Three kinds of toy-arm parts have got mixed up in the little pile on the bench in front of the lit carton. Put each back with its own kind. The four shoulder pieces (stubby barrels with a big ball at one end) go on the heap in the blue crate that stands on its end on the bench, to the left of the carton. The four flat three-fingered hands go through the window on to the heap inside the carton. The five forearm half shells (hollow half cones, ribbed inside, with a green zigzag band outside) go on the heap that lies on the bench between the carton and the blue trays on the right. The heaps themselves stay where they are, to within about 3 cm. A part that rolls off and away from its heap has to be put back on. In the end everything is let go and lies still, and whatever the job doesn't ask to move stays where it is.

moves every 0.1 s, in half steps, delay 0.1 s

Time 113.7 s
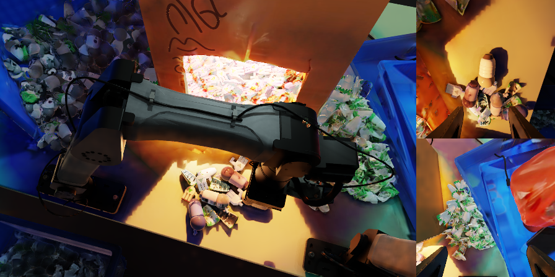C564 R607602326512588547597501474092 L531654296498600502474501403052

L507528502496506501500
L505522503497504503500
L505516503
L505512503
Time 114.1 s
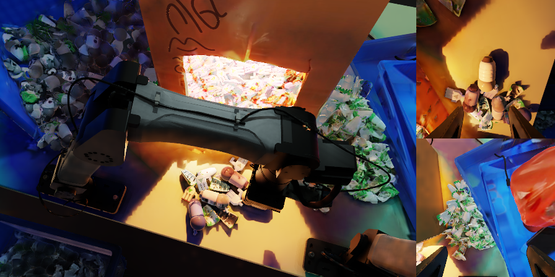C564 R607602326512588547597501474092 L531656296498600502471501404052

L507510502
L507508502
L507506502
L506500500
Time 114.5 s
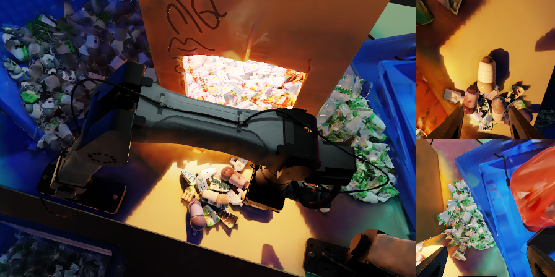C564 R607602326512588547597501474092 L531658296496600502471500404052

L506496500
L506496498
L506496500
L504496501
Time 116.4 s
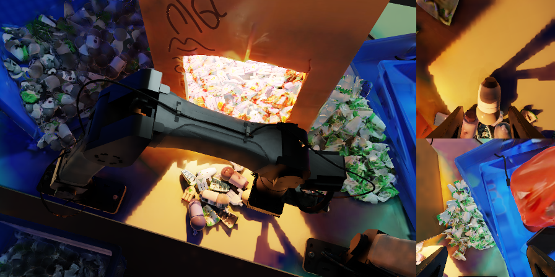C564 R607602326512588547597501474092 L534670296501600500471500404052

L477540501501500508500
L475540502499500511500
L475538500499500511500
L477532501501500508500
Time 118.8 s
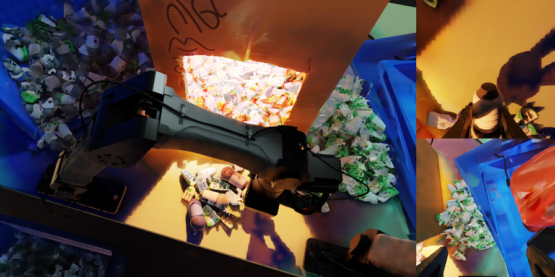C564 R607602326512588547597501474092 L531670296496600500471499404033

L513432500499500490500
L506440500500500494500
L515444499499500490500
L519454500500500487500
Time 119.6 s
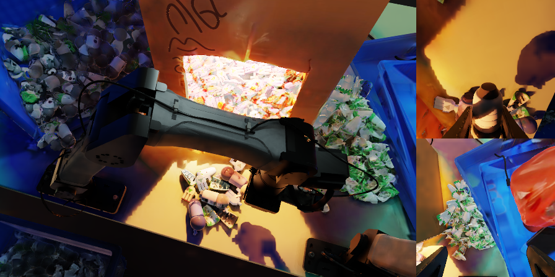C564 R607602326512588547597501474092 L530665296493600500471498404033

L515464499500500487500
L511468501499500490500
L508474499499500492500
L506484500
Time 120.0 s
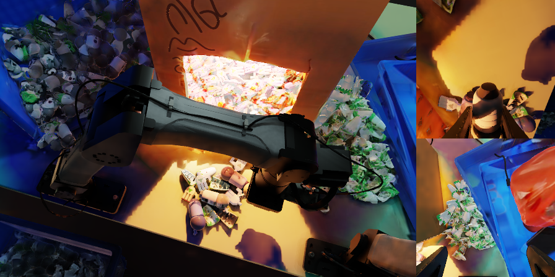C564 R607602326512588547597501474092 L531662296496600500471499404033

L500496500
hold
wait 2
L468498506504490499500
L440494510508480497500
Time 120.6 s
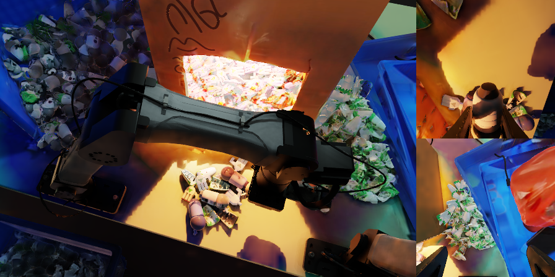C564 R607602326512588547597501474092 L532660296498600500471499404033

L414490514509472497500
L439494512509474497500
L435502513510472499500
L427510514512470498500
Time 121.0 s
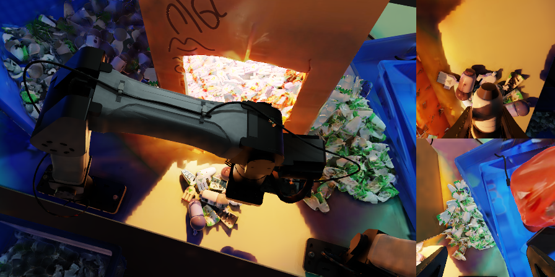C564 R607602326512588547597501474092 L521656298502600502481502402033

L409508518515466499500
L433504514512472498500
L437504513511472496500
L427508514513470496500
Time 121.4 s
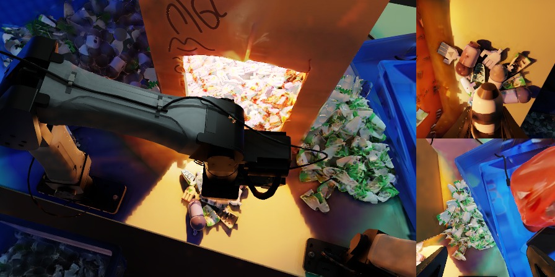C564 R607602326512588547597501474092 L509654300504600506495507400033

L411508517514466497500
L437506513511472496500
L438506517511472496500
L427510520512470498500
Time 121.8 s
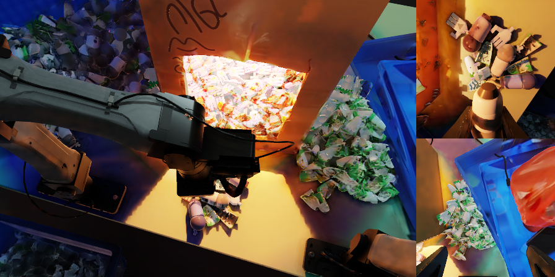C564 R607602326512588547597501474092 L498652302508599511508510401033

L413508523514466497500
L434508518512472498500
L434510522512472498500
L425512527512468498500
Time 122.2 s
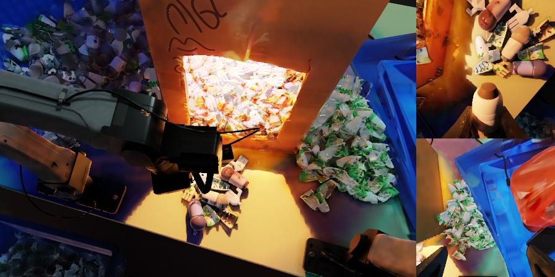C564 R607602326512588547597501474092 L487650305512598515522512403033

L411508530514464497500
R478512484495494497495 L415504535513462496500
R453524467491488497495 L418506538513462494500
R436530454490482495491 L419506542513462494500
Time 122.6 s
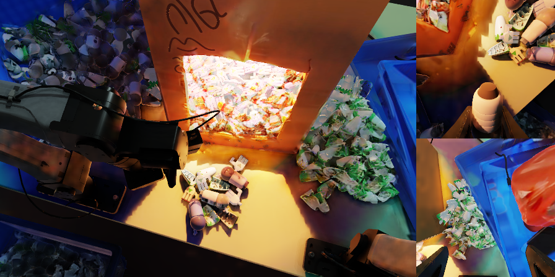C564 R606604326510589545597501476089 L474648308514597520537514408033

R454514463494488494491 L446510533510470499500
R456514462494488494491 L450510540511470501500
R448524458491486492491 L444510548511468501500
R437534449487484494491 L430506555510464499500
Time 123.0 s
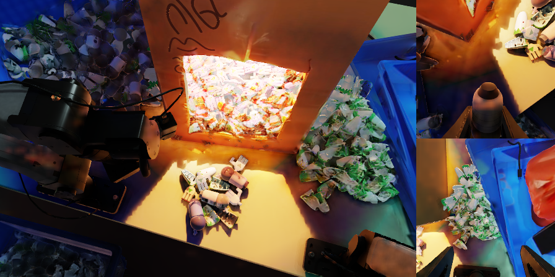C564 R597607320508591542599498485076 L465646313517595524551513415033

R459518461494492494491 L453508541509476501500
R462518462494494494491 L463512540508480504500
R453526461490492495491 L464514544506482506500
R440534453488488496491 L458512550506482506500
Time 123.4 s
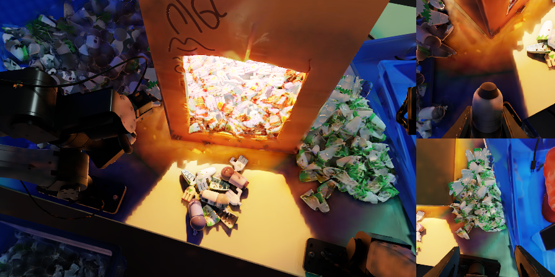C564 R587611313507593537600495496063 L457644320519594530566510426033

R463522466492494496491 L471514533503492509500
R463520466494496496491 L480514530501498508500
R454524463492492494494 L484516535498496507500
R443530456490490495500 L482514540497492505500
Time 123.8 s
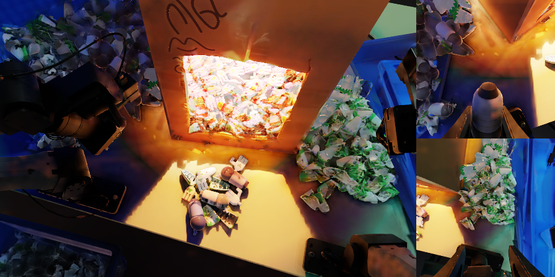C564 R578616307505595532600493506050 L452643327517592535575511435033

R444530458490492495500 L482514548495492504500
R442532460490494495500 L486512558492490503500
R446530463491496497500 L490512558491492503500
R445528468491496497500 L498510564490492501500
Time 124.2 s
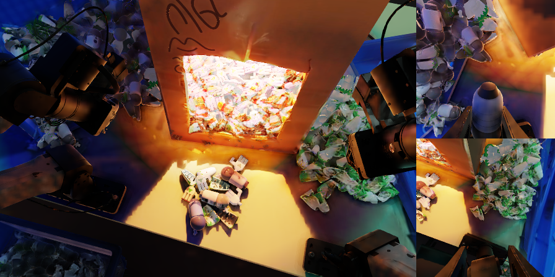C564 R566621300503597526597491521049 L447642337514591539584510447033

R444530470490496495500 L503502573492488496500
R439532470488494496500 L505496583496484493500
R459526478492498496500 L506498561494488494500
R455524479492496496500 L506498563494488494500
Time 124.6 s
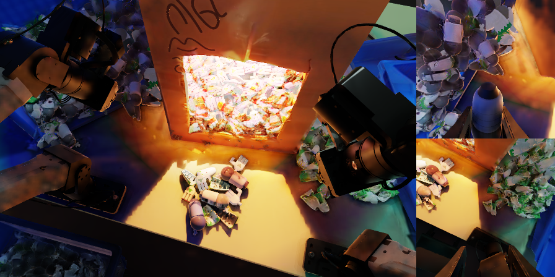C564 R555626295503598520595491530049 L446642349511591539590508457033

R444526479491492497500 L510500573495482491500
R431530477489488497500 L509494590497478491500
R449524481489492499500 L507500565496482493500
R448526477489490499500 L508502567495478491500
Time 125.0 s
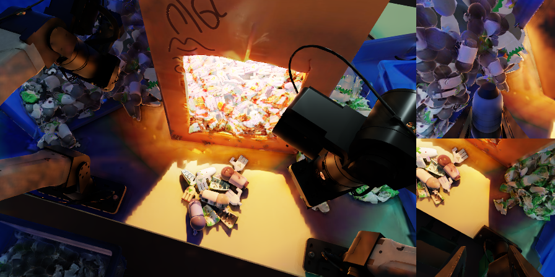C564 R546629291504599515592490538049 L446641360510592539594504465033

R441530475487486500500 L508502575495472491500
R427536472485482501500 L510502592496468489500
R448528477487488500500 L508508569495474491500
R447532475487486500500 L506510570495470491500
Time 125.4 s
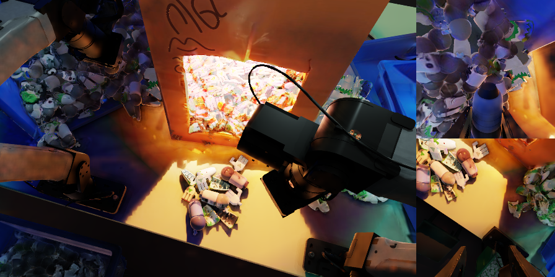C564 R536634288504599510588492547049 L447640371509591540597501476033

R439536476488484502500 L507510578497468491500
R430546473485478501500 L506510595496462489500
R454534477487484498500 L503514565495470491500
R460542482489482499500 L504518562496470493500
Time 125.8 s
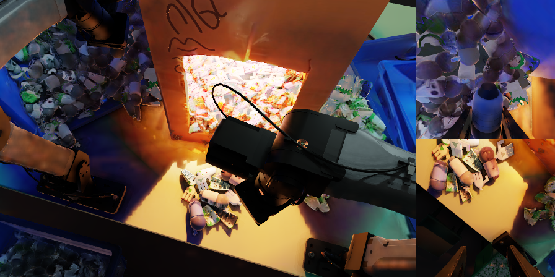C564 R526640286502600505584495554049 L448639383508591540599496489033

R457548485492480501500 L504518562497468492500
R457558485491476499500 L503522571497466492500
R469552483490478495500 L498524558496470495500
R479544488492482496500 L495526548497470497500
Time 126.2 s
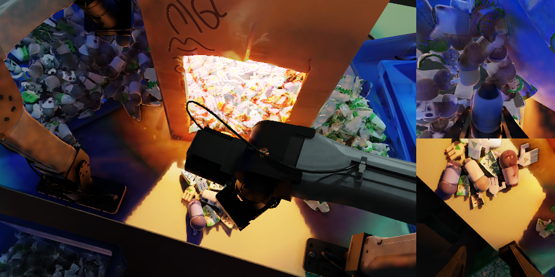C564 R519647285501600502579498561049 L450640391508591541600491502033

R486538490495484497500 L495528542497472497500
R491536492496486499500 L496530537497474497500
R495532491497488499500 L494530532496478499500
R495528491497490497500 L495528529496480499500
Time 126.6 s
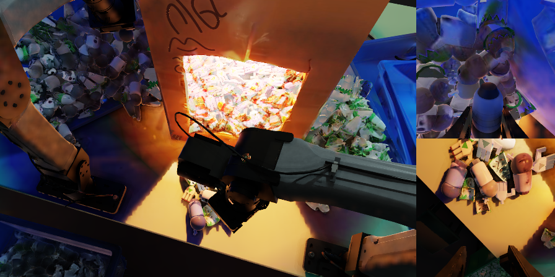C564 R516653285501600500575499566049 L450641395506591541599488512033

R495524491497490497500 L494526527498482501500
R496524493497490497500 L494526527498482501500
R496524493497490499500 L494528525496484501500
R496524493497492499500 L494528525496484501500
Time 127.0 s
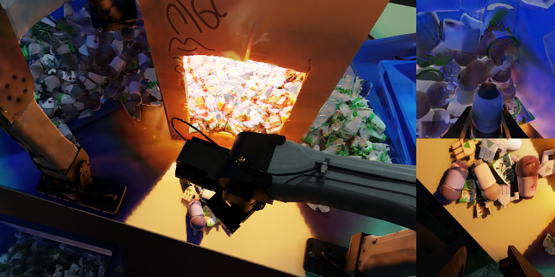C564 R515656285501600500573499568049 L450642397505591542597486518033

R499518492497494497500 L494526521496488501500
R501512491497494497500 L494522519499490503500
R501508491497494499500 L493520517499492503500
R501508491 L494522515497492503500
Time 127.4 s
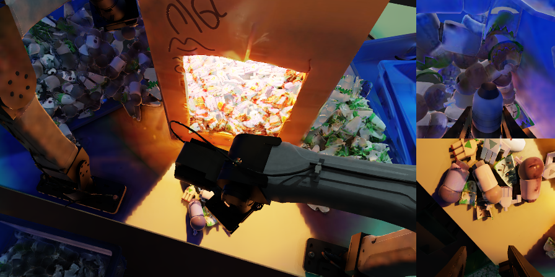C564 R515657285501600500572499569049 L450643399505591542597486521033

R499508492 L494522513497492503500
R499506492 L494522515497494503500
R499504492 L495520510497494503500
R500504494 L496512506
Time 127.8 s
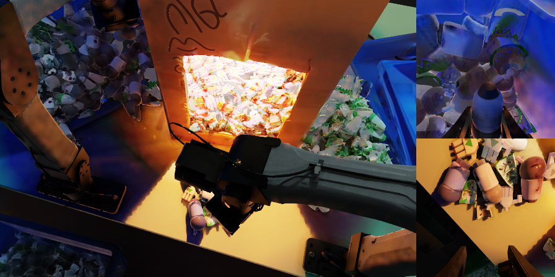C564 R515658285502600500571499570049 L450645400503591541596486523033

R499502498 L497502505
L499498504
hold
hold
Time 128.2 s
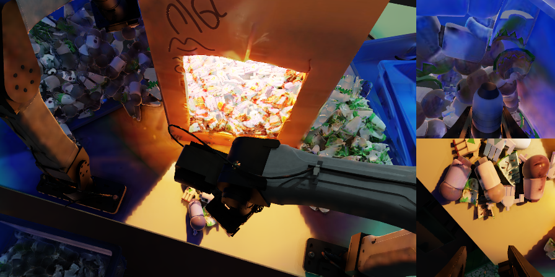C564 R515658284502600499571499571049 L449645400502591541596487525033

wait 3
R498524501500496500500
R498550501499490498500
R503568497499484496500 L500510500499494498500
R505570496498482494500 L500520500499488496500
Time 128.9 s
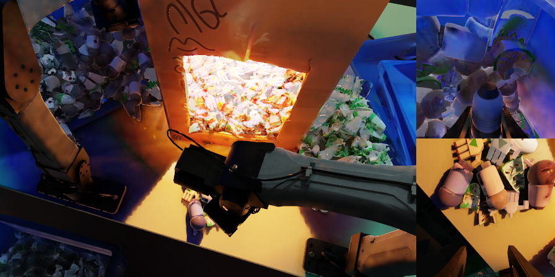C564 R514663285501600500569500572049 L449645401502591541596487525033

R505556496499486496500 L499530498499484496500
R505546496499492498500 L497536492495482497500
R505536496 L494542483493484498500
R503530497 L496544480491488499500
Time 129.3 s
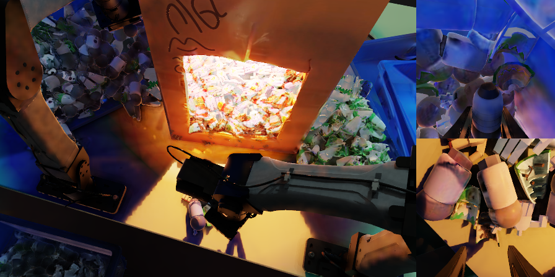C564 R514673284502600499564500576049 L449646403501590544594483531033

R504526499 L497536480491492499500
R502524499 L499530479492496501500
R504522499 L499526479492498503500
R504522499 L499526479492500503500
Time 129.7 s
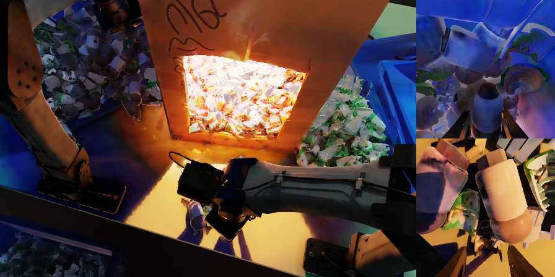C564 R515678284502600499564500577049 L449648403500590544592482535033

R504516499 L500524481492500503500
R504510499 L500524481492500503500
R502504499 L501518485494500502500
L501512489
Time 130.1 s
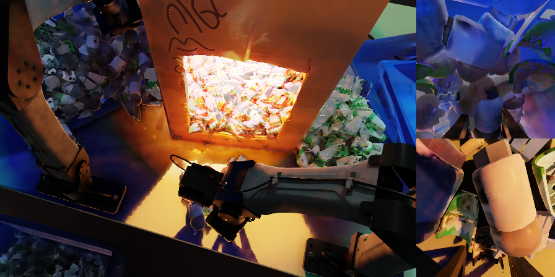C564 R515680284502600499564499577049 L448650402500591542592484536033

R500500500499500498495 L500506494498502501516
R500500500499500498495 L501502497498502501516
R500500500500500500491 L502498499500502500509
R500500500500500500491
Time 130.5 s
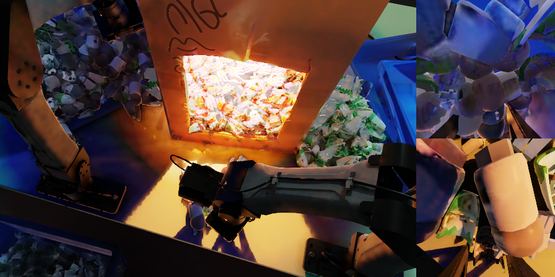C564 R515681284502600499564500577043 L448651401499591541592485537048

R500500500500500500491
R500500500500500500491
R500500500500500500491
R500500500500500500491
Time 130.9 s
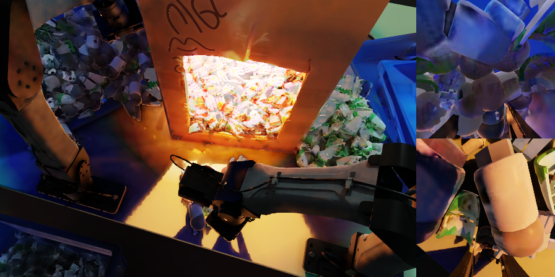C564 R515680284502600498564500577031 L448651401499591541592485537048

R500500500500500500491
R500500500500500500495
R500500500500500500495
R506490494501500502495 L503468503506500498500
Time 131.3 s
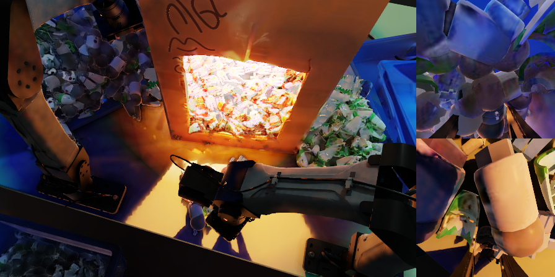C564 R515681284502600498564500577030 L448651401499591541592485537048

R511480488502500506506 L504438507511500496500
R515472482503500509500 L506414513519500494500
R508438485504500513500 L508398516523500492500
R496404489505502515500 L509394508519502494500
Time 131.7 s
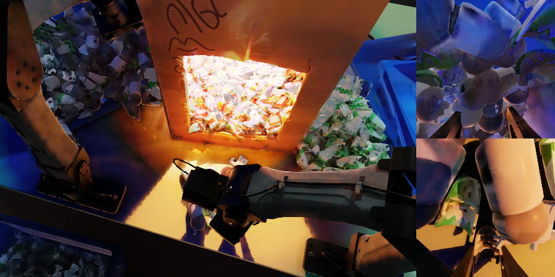C564 R517679282502600499563500578030 L448648400499591541592485537048

R492410494504504513500 L507422502511500496500
R482424502504504511500 L505448503508500497500
R484444503503504508500 L501464502504500499500
R488454502502504506500 L499468503
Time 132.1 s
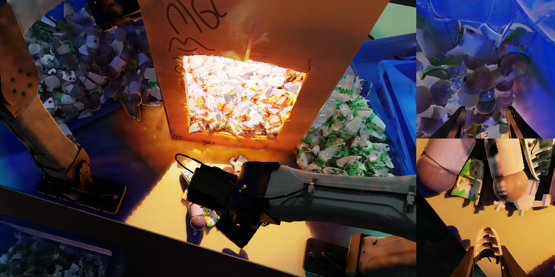C564 R519670280502600498562500578030 L449641399500591541592484536048

R489456504503504508500 L500468506506498498500
R487456504503504508500 L499472504504498499500
R487454504503504509500 L500474506504498499500
R487454504503504509500 L500476506504498499500
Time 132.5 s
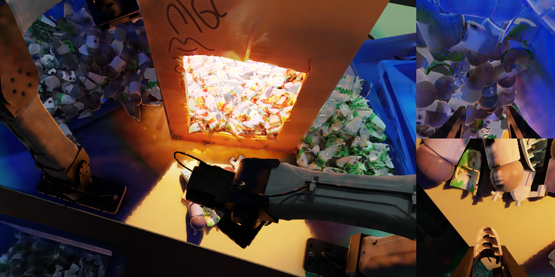C564 R521667279506600497562499578030 L449640398499592540592485536048

R487458504503504509500 L500478506
R483464506504504511500 L501478508
R481470506506504513500 L501478510
R483470506506504511500 L502478512
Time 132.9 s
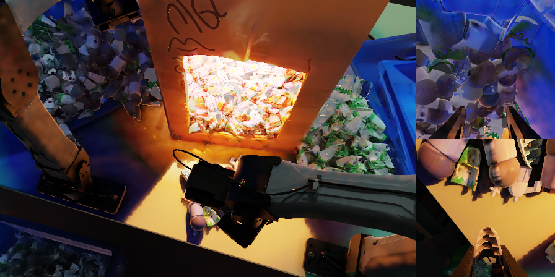C564 R522665279507600497562498578030 L448640397499592539592486536048

R483470506504504511500 L502478512
R483472506504504511500 L502478512
R485476505504504511500 L501484508
R492486503502502506500 L499492504
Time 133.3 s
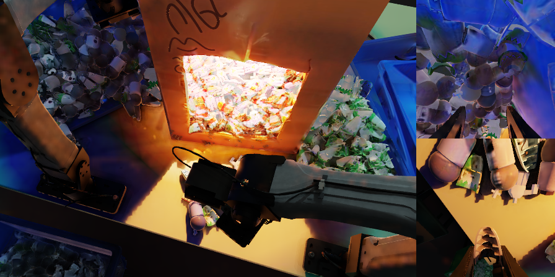C564 R520663280503600498563499578030 L449638398499591540592485536048

R496494501 L498496501
hold
hold
hold
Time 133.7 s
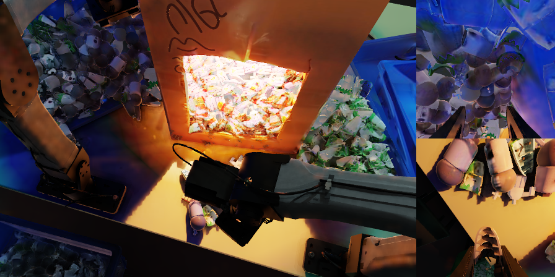C564 R519661280502600499563500577030 L449638399499591541592484536048

hold
R530498507503506501500 L497498472499510503500
R559492512505512503500 L495498441498520507500
R587492515507516502500 L492498414497530509500
R572502514506514498500 L496500430496526508500
R575508515505512496500 L498506431496530508500
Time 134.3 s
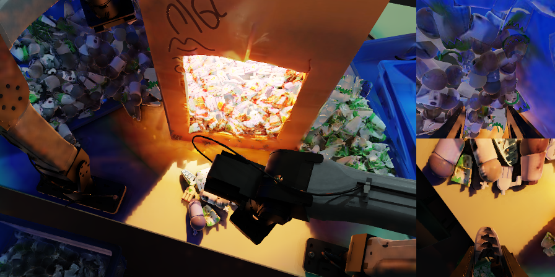C564 R526658281497600501567501574030 L448636391500591541594486531048

R584510518504514494500 L499516420493534511500
R600506521507516496500 L499516403491538511500
R573508516507508496500 L502510430496530508500
R571510516507506496500 L501510432496532506500
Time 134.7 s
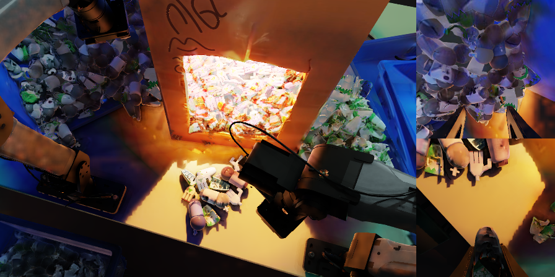C564 R537656284495600504575501567030 L447635380501592540598491518048

R582512519504508494500 L501518422492534509500
R599508520504512494500 L500518405491540509500
R570510513504504494500 L502514432496532506500
R565512512503502495500 L504516431496532506500
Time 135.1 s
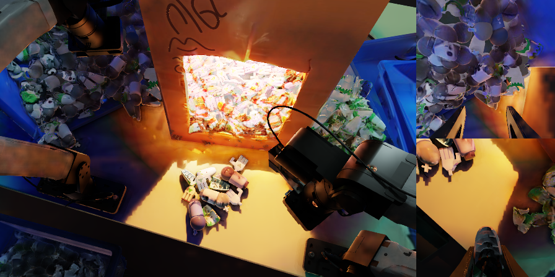C564 R548654287493599508580501559030 L446634370502592539600495505048

R573514516500504494500 L505522420492536509500
R579512516501506496500 L503522408491538509500
R573510516499502498500 L504514410494540508500
R569512517497500497500 L505516408494542508500
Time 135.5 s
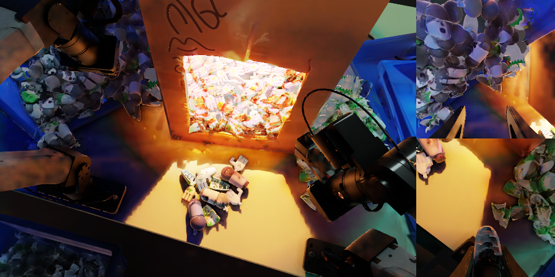C564 R559652292493599514586499551030 L446633358505593538599499490048

R559514514496498499500 L505520414493540511500
R556510523496498501500 L506520418493540511500
R556506536497500503500 L506520418494538513500
R551502546497500503500 L504520423496536512500
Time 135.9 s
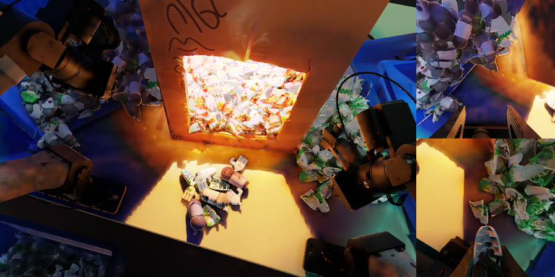C564 R570652296494599515590499543030 L448633344509593535595503469048

R540496563499498504500 L504518431496532512500
R533494573499500504500 L506520437496526512500
R529492581501504504500 L507520439496524514500
R518498555 L502520461497512509500
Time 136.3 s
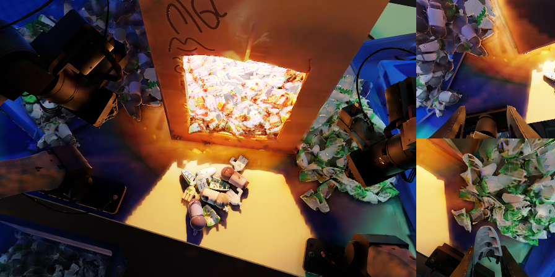C564 R577651307494599514592500538030 L450632332512594531585507448048

R517500556499504504500 L504518469499508509500
R518498566499508504500 L507516464499512509500
R522498585499512503500 L513516456497518511500
R515502558497508503500 L508514472499508509500
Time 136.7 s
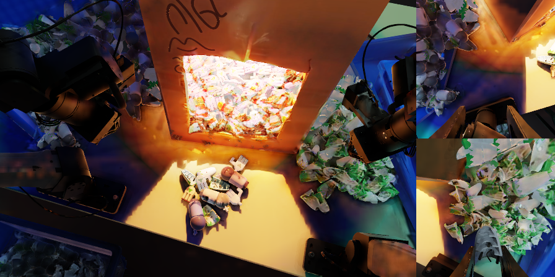C564 R580650317494599514594501535030 L452633324513595530577509437048

R513504559497512503500 L517512475499508509500
R517504568499514503500 L526510470499514511500
R518506585497518503500 L536508463497520511500
R515508558497514503500 L526504477498512507500
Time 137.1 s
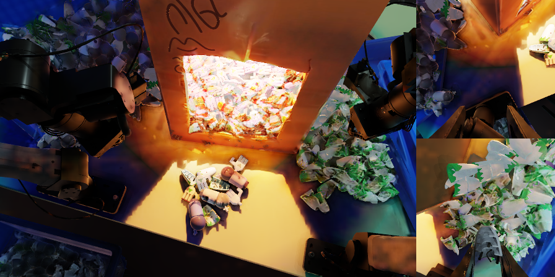C564 R582649329494599514595502531030 L456634319511596527569512429048

R515512558496516501500 L530502482498512507500
R517512568498518501500 L540502480496518508500
R518514585496520501500 L551504475495526510500
R515518558496516499500 L538506481496520508500
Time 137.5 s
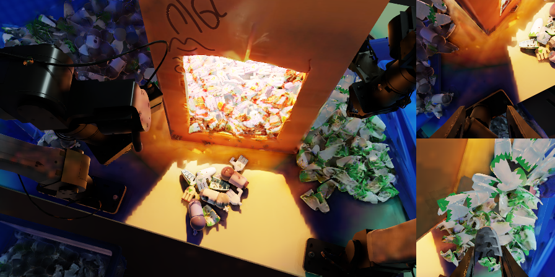C564 R583648340494599514597503525030 L462634316509596526562515423048

R514528554496518499500 L542506480494526508500
R516538560496522499500 L552504478492530507500
R517548577494524500500 L564506477491536509500
R515542550493518498500 L572510476487542513500
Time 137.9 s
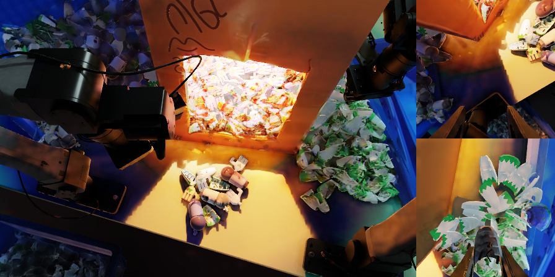C564 R584651351494599514599504516030 L470634314506597524553517417048

R510528524495512497500 L580510475485548513500
R507514508497506497500 L564510478487540511500
R507510508 L565512480487542511500
R506514504 L572512482487544511500
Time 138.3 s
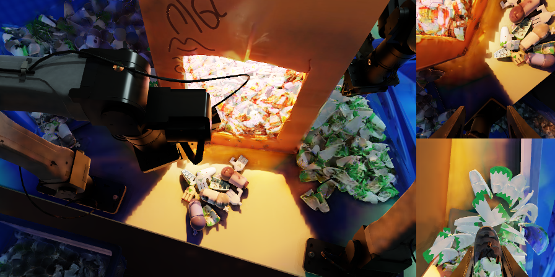C564 R585653355495599513599504510030 L482635311504598519535516408048

R505518503 L565512487488538508500
R504516501 L564518489486540509500
R503510501 L571518491484544510500
R501504502 L565518491485538507500
